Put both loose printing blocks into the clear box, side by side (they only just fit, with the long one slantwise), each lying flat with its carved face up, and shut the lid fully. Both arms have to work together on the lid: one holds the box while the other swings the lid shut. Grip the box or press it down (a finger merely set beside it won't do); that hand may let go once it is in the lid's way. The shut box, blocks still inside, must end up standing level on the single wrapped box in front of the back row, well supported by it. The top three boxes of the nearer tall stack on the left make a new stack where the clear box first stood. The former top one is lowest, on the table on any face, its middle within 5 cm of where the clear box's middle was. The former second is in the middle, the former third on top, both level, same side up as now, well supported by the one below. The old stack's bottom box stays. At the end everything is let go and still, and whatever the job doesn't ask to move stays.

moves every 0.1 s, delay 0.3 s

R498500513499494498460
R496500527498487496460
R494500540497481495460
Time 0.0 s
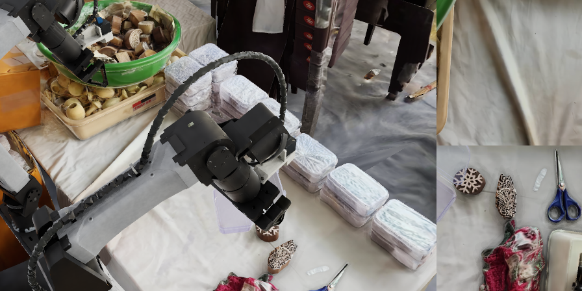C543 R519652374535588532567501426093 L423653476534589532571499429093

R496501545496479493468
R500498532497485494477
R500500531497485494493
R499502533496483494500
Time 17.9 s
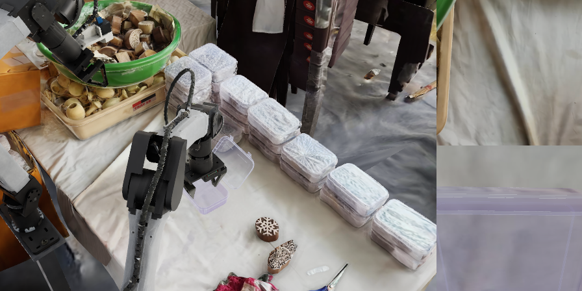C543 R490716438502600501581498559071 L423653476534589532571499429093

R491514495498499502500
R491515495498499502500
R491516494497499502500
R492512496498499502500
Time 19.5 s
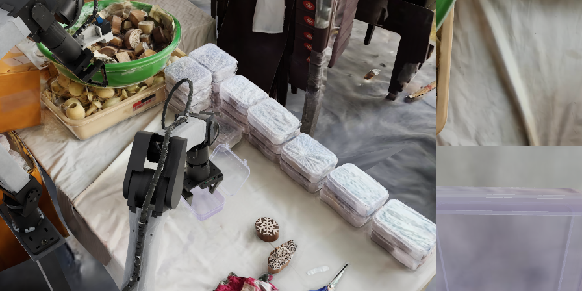C543 R488723438502600499580499560071 L423653476534589532571499429093

R498500498
R499500498
R499500498
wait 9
R499500499500500500495
R499500498500500500495
R500500499500500500494
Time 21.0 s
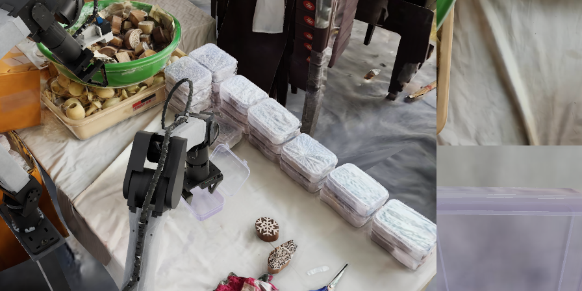C543 R487723438501600499580500560071 L423653476534589532571499429093

R503497504502500499494
R504495508504500498494
R504495509504500498495
R500500500500500500500
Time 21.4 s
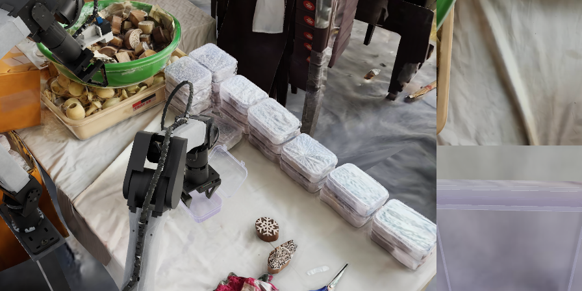C543 R486724435499600495580504560064 L423653476534589532571499429093

hold
hold
hold
R500490500
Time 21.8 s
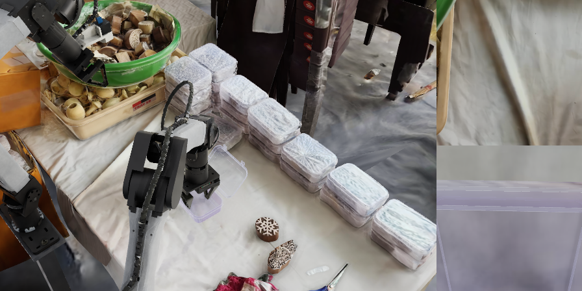C543 R486724435499600496580504560059 L423653476534589532571499429093

R500480500
R500467501
R500457501
R507455493501507500500
R514456484500513500500
R522466475500520499500
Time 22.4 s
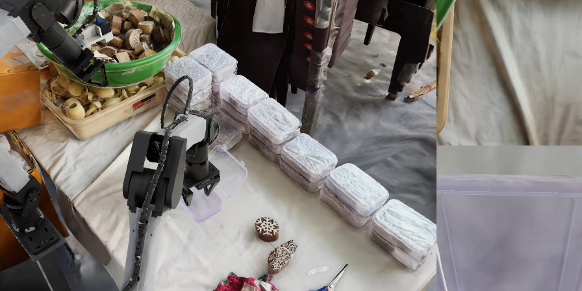C543 R486720436499600495580504560059 L423653476534589532571499429093

R530475473500525499500
R532484472501527499500
R531491471500528499500
R529493472500528499500
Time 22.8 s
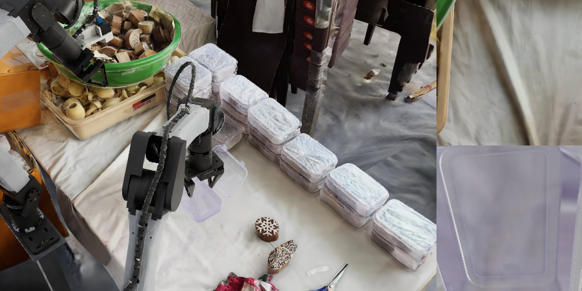C543 R490710433498600496587503550059 L423653476534589532571499429093

R530492476501528498500
R531491477502528497500
R532491477503528497500
R532491477503528497500
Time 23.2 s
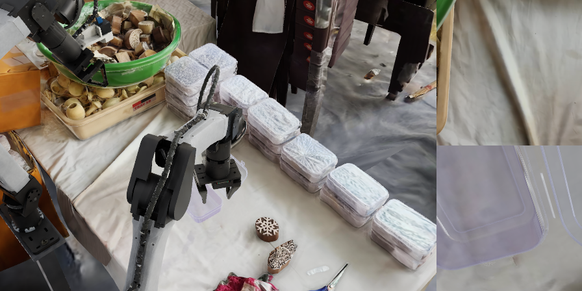C543 R501708422497600494598504520059 L423653476534589532571499429093

R532492477503528497500
R532492478502528497500
R531493478502528497500
R532494477502528496500
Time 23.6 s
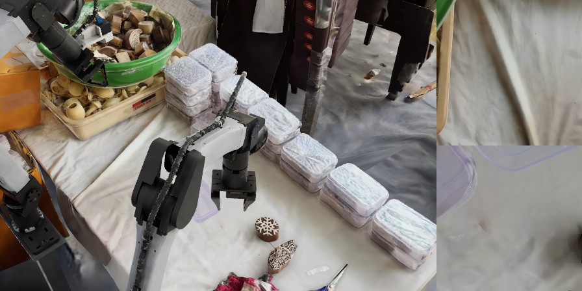C543 R511707414497600495600503492059 L423653476534589532571499429093

R532494476502528496500
R532493476502528496500
R532493477502527496500
R523493485502520496500
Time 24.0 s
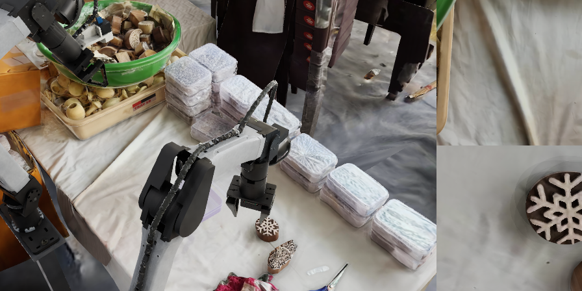C543 R520707407496600496593502464059 L423653476534589532571499429093

R521493487502518496500
R520493489502516496500
R521493489502515496500
R520493490502513496500
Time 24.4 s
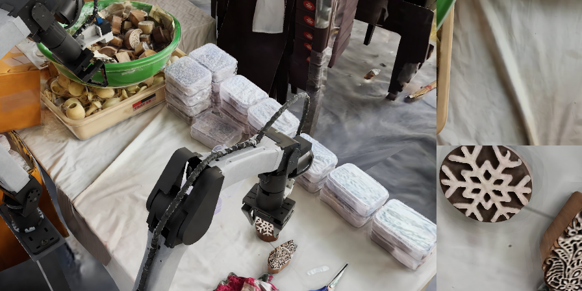C543 R527707401496600497583502445059 L423653476534589532571499429093

R518493492501511496500
R516494495501510496500
R515494496501509496500
R515496494501508497500
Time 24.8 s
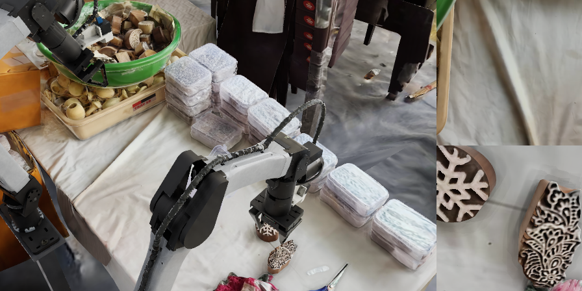C543 R531707397496600497574501433059 L423653476534589532571499429093

R515497493500508497500
R515497493500508497500
R513498495500507497500
R510499496500504498500
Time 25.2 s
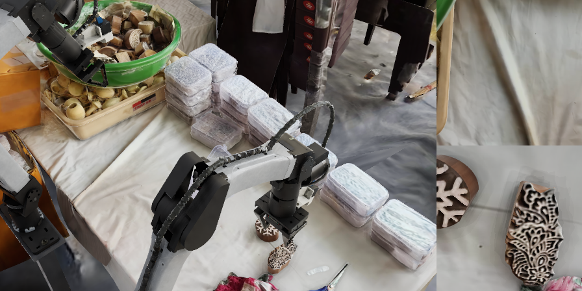C543 R533706396497600498569501428059 L423653476534589532571499429093

R508500497500503498500
R507500498
R507500499
R507500499
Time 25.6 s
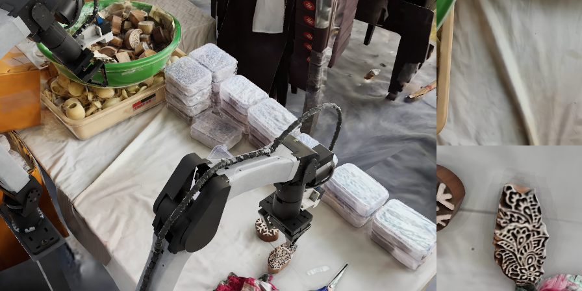C543 R535705394498600499565501424059 L423653476534589532571499429093

R507500499
R506500500
R505500500
R503501500
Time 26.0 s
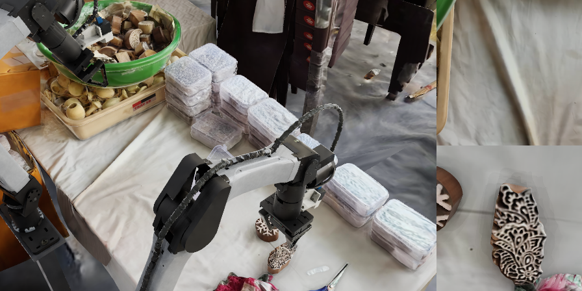C543 R536705394498600499565501424059 L423653476534589532571499429093

hold
R500502499
hold
hold
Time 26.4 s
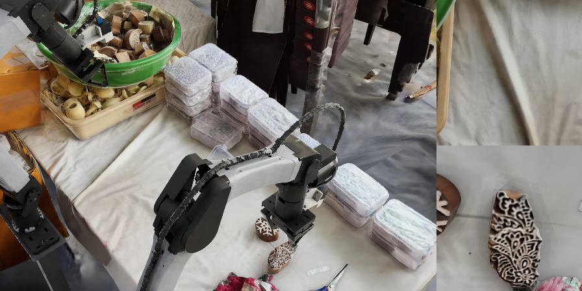C543 R537705394499600500564501423059 L423653476534589532571499429093

hold
R499512496
R499523493499500500500
R497532492
R498532493
R501521498
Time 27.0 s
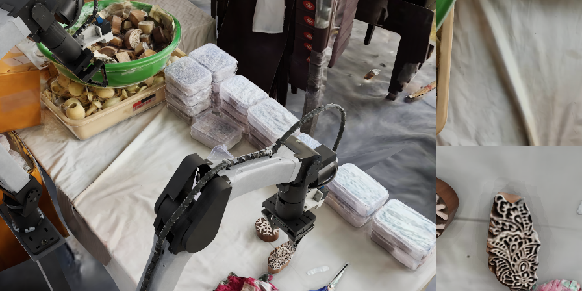C543 R537707394499600499564500423059 L423653476534589532571499429093

R502518500
R502517501
R500519500
R498515499
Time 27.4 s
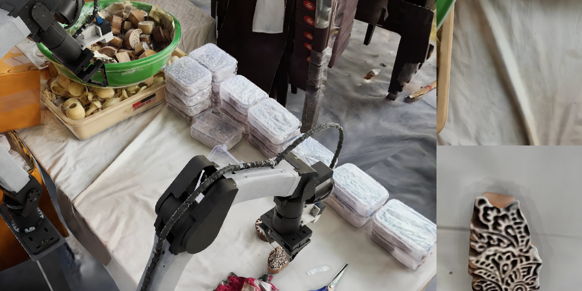C543 R537715392499600499563500422059 L423653476534589532571499429093

R498513499
R498511498
R497512498
R496514498
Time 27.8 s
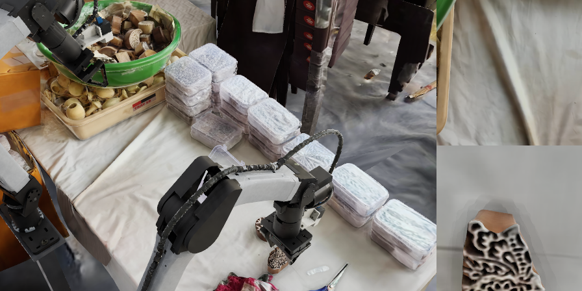C543 R537719392500600499563499422059 L423653476534589532571499429093

R496514497
R497512498
R497508498
R497506498
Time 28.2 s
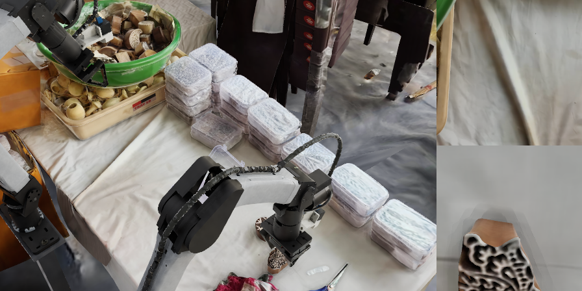C543 R537722392500600499563499422059 L423653476534589532571499429093

R496504497
R495504497
R495504497
R495504496
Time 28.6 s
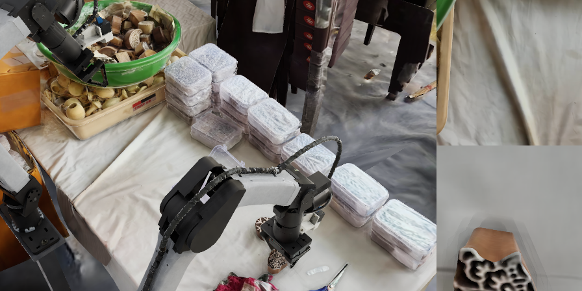C543 R538723393501600500563499422059 L423653476534589532571499429093

R496503497
R497502498
hold
hold
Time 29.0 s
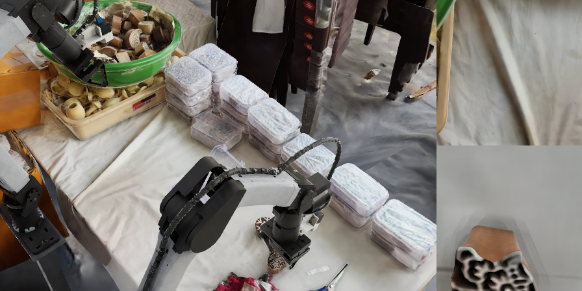C543 R537724392499600499563499423059 L423653476534589532571499429093

hold
hold
R501499501499501500460
R500499500499501500460
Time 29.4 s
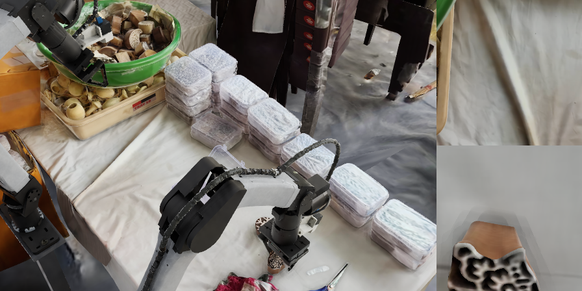C543 R536724392499600499564500423059 L423653476534589532571499429093

R501499500500501500460
R500499501500500500460
R500499501500500500460
hold
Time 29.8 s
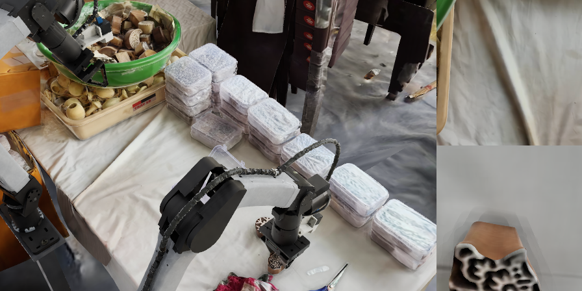C543 R536724392499600498564499423042 L423653476534589532571499429093

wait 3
R500485501
R501471501
R496459505500495500490
R490453509500489499490
R481458511500482500490
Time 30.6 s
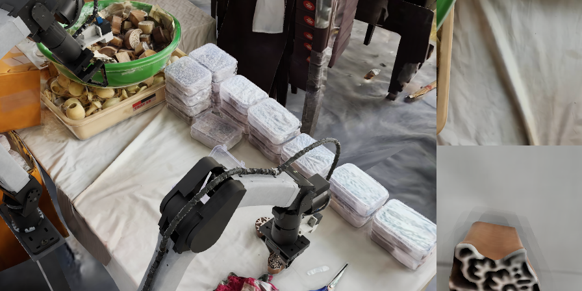C543 R536722392499600498564499423042 L423653476534589532571499429093

R475463515501476500490
R474468516501473499490
R475471516501472499490
R477473517502472499490
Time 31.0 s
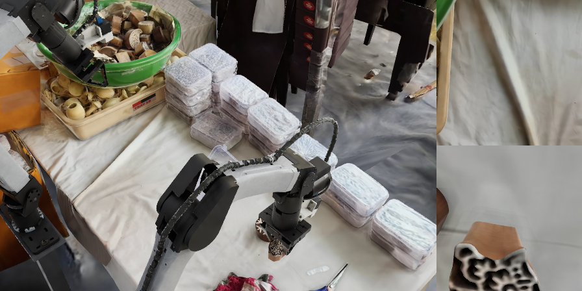C543 R535713395498600497571499429042 L423653476534589532571499429093

R478474517503472498490
R479476517503472498490
R478478518503471498490
R479480519503471498490
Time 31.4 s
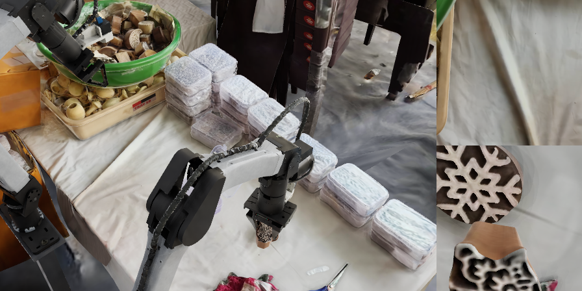C543 R526708401498600495588500453042 L423653476534589532571499429093

R479482519503471498490
R479485518503472498490
R479487518503472498490
R479489518503472499490
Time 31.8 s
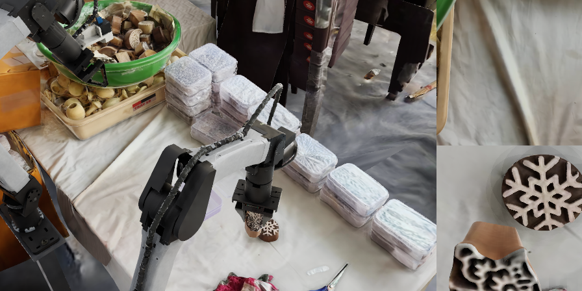C543 R520706406498600495597501476042 L423653476534589532571499429093

R479490518504471499490
R480492519504471499490
R479494519503471499490
R479495521503471499490
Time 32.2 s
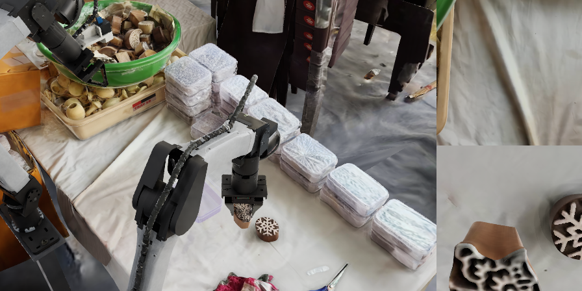C543 R513705412499600495600501506042 L423653476534589532571499429093

R480496522503471499490
R481498522503472499490
R481501521502472500490
R480504521502472500490
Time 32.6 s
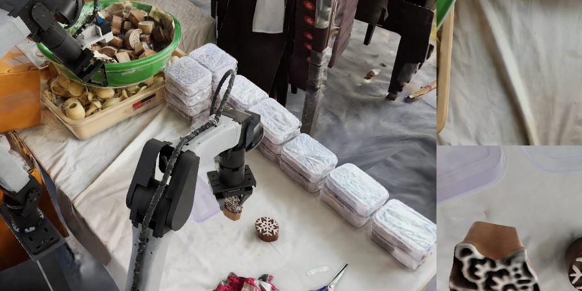C543 R506704418501600496594500533042 L423653476534589532571499429093

R480504521502471500490
R479504521502471500490
R480503522502472500490
R486502517502479500490
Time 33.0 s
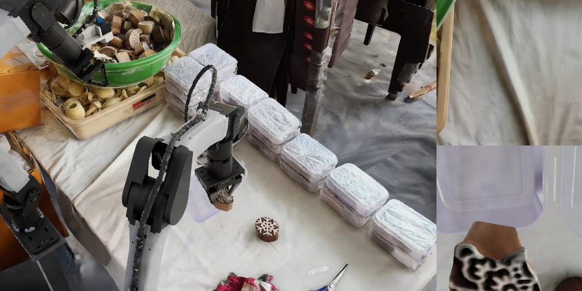C543 R500705422502600497584500554042 L423653476534589532571499429093

R487502515501481500490
R489501513501483501490
R488501513501483501490
R488501509500486501490
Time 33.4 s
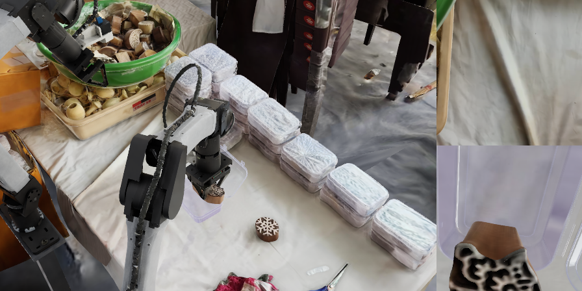C543 R494706428502600498567500574042 L423653476534589532571499429093

R489502506500487501490
R490501506500489501490
R490501506500489501490
R490501507500489501490
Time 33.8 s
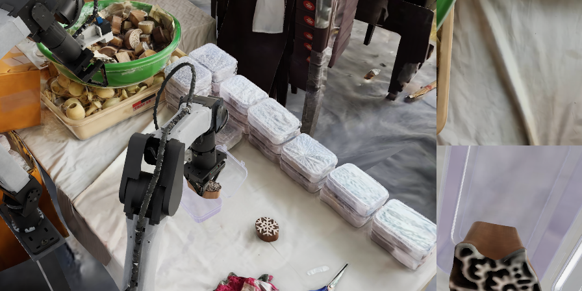C543 R492706431503600499557499582042 L423653476534589532571499429093

R489502507500489501490
R491502504500491501490
R494501502500494501490
R496500501500496501490
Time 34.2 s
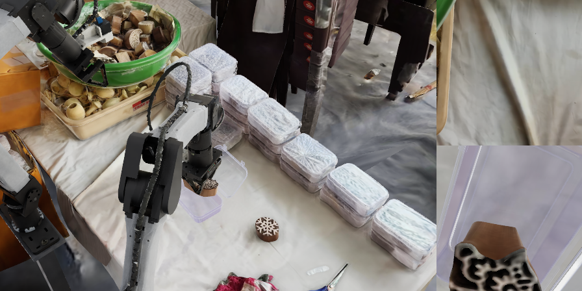C543 R490707434503600500549499587042 L423653476534589532571499429093

R497501501500497501490
R497501501
R497500501
R497500501
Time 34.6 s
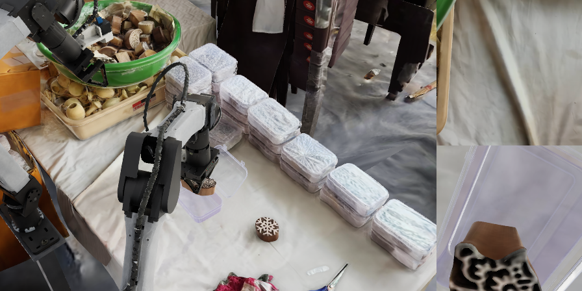C543 R489707434503600500546499589042 L423653476534589532571499429093

R497500501
R497500501
R498500500
hold
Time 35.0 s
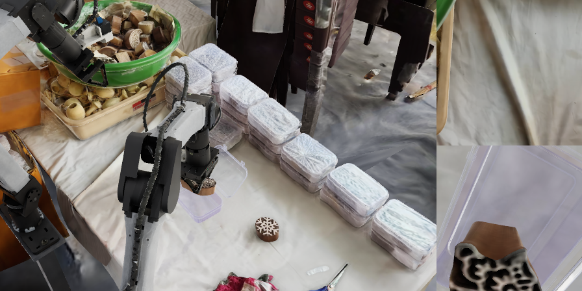C543 R489707434503600500544499590042 L423653476534589532571499429093

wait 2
R499509500
R499518500500499501490
R499524500
R499528499
R500527501
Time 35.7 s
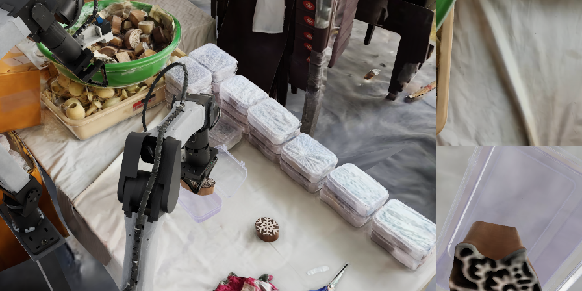C543 R488708434502600500544499590042 L423653476534589532571499429093

R501525502
R502523502501498500490
R502523501501496500490
R504519497501491500490
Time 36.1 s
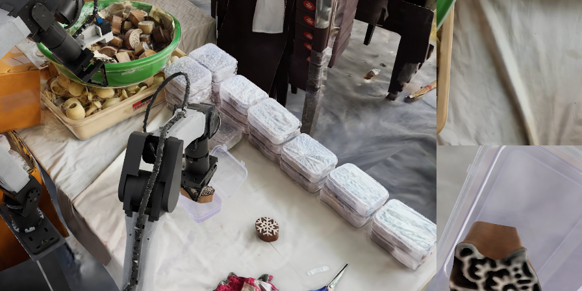C543 R488715433501600498543501590042 L423653476534589532571499429093

R506516493501488500490
R506511494501490500490
R508506495502490499490
R509502495502490499490
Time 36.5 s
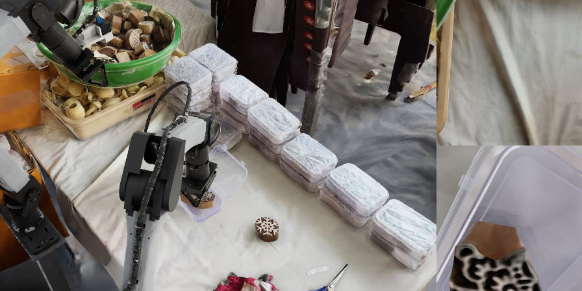C543 R488720433501600498538501593042 L423653476534589532571499429093

R509501493502490499490
R509499492502489499490
R510498491502489499490
R510499490502489499490
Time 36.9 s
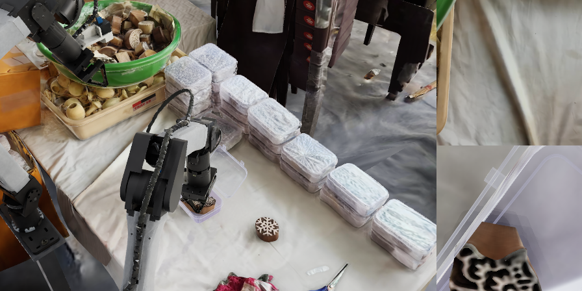C543 R489723431501600498526502597042 L423653476534589532571499429093

R509499491501492499490
R507499492501495499490
R506499493
R506499493
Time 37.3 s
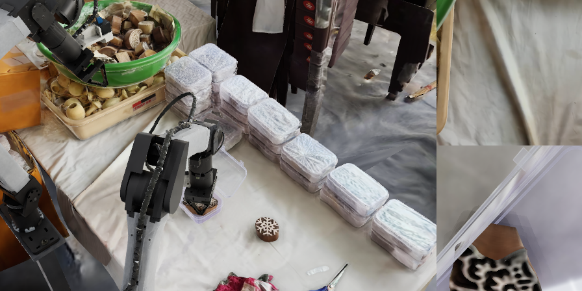C543 R490723430501600499515500599042 L423653476534589532571499429093

R505499493
R505499493
R505498494
R504498495
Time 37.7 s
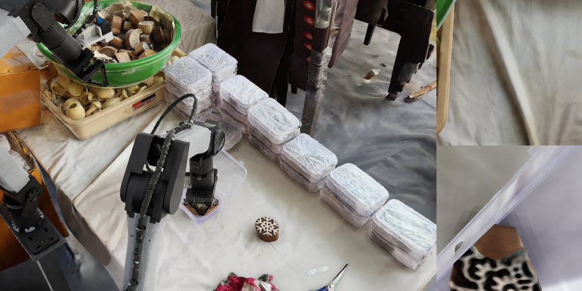C543 R490723430501600500513500599042 L423653476534589532571499429093

R503499496
R502499496
R502499497
R501499498
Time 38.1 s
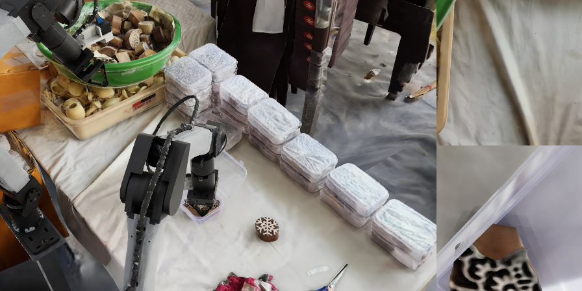C543 R491723429501600501513499599042 L423653476534589532571499429093

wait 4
R500499500499500500514
R500499500499501500510
R500498501500500500509
R500499502
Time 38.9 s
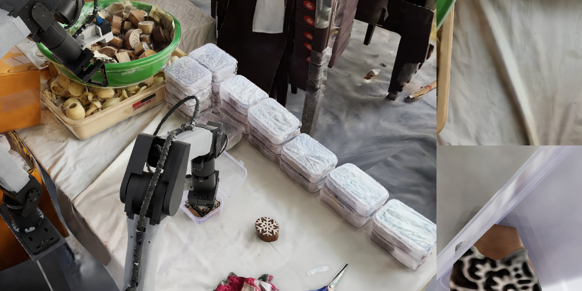C543 R491723429501600500513500599042 L423653476534589532571499429093

R500499503
R500499503
R500499503
R500499503
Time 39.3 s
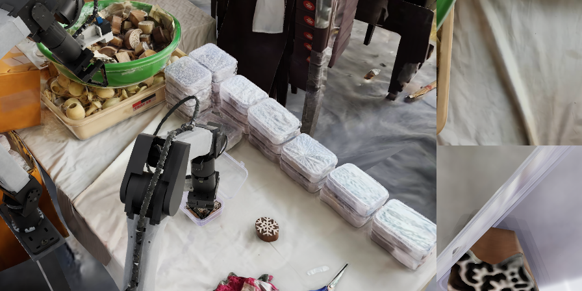C543 R491723428501600499513501599052 L423653476534589532571499429093

R500491503
R500483503
R500470503
R500460501
R511455494503507502500
R522456488505513505500
R532465481506519507500
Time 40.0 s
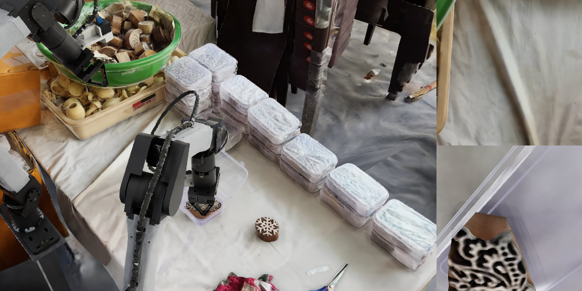C543 R492719429502600499513500599052 L423653476534589532571499429093

R534473481507521509500
R520484488506515508500
R518488492507515509500
R521489493508517510500
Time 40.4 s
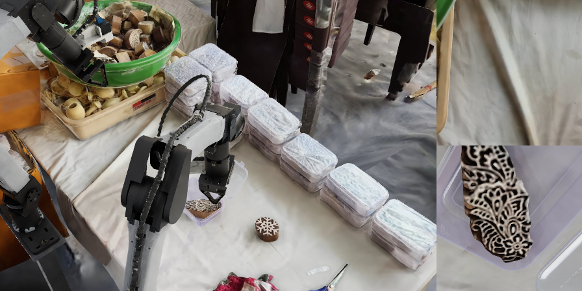C543 R503705425500600506530495595052 L423653476534589532571499429093

R515490497507513509500
R523493495507516509500
R524497495507517510500
R516500498505513509500
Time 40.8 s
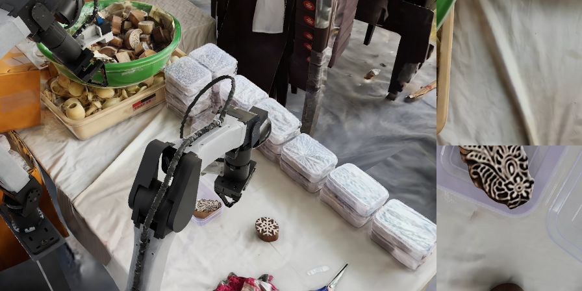C543 R512702420495599511547493588052 L423653476534589532571499429093

R518506497504513510500
R515512498503512511500
R515517499502512512500
R512516499502510510500
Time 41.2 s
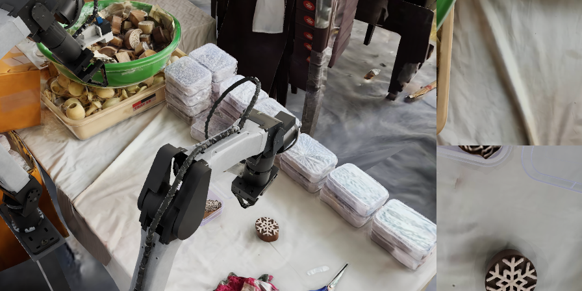C543 R520699417493598517560491580052 L423653476534589532571499429093

R510514500502508509500
R506511502502507508500
R506511504502506508500
R506512503502506507500
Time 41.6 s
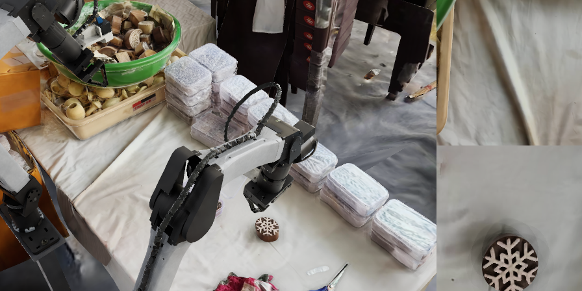C543 R526701414488597519570494571052 L423653476534589532571499429093

R505513502502505507500
R504512502502505507500
R505512503502505507500
R503512504501503506500
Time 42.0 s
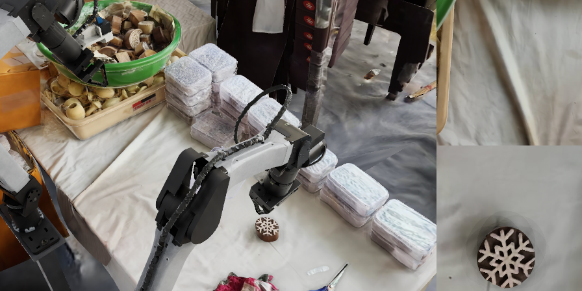C543 R529702414487597521574496567052 L423653476534589532571499429093

R501511505501502505500
R498510505501501505500
R497509505501500505500
R497509505501500505500
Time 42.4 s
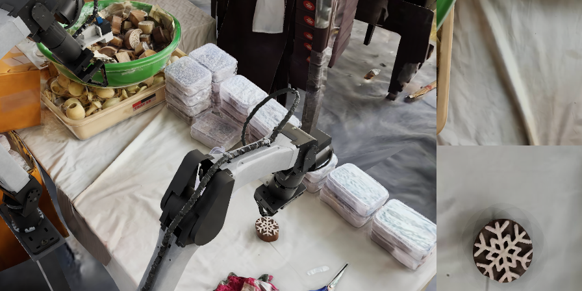C543 R531702413486597522577497564052 L423653476534589532571499429093

R498509506502500504500
R498509504501500504500
R499505503
R500503502
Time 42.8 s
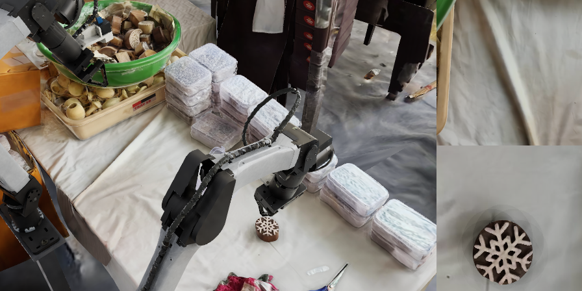C543 R531703414484596522577499564052 L423653476534589532571499429093

hold
hold
hold
hold
